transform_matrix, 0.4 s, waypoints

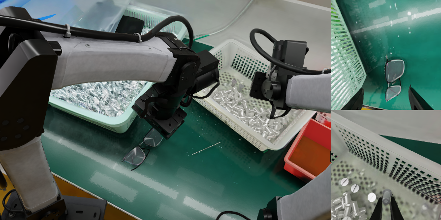R 385 -254 64, 68 -12 -72, -18 -98 0, 10. L 227 37 76, 13 23 -96, -53 -80 -27, 62. Camera -105 -29 611, 57 6 -82, 10 -99 0
right matrix: 0.709 -0.179 0.682 0.385 -0.130 -0.984 -0.122 -0.254 0.693 -0.003 -0.721 0.064; gripper: 0.010
left matrix: 0.838 -0.529 0.132 0.227 -0.545 -0.805 0.234 0.037 -0.017 -0.268 -0.963 0.076; gripper: 0.062

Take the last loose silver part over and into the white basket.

right matrix: 0.742 -0.185 0.644 0.373 -0.139 -0.983 -0.122 -0.256 0.655 0.001 -0.755 0.036; gripper: 0.006
left matrix: 0.837 -0.530 0.137 0.228 -0.547 -0.804 0.235 0.038 -0.014 -0.271 -0.962 0.076
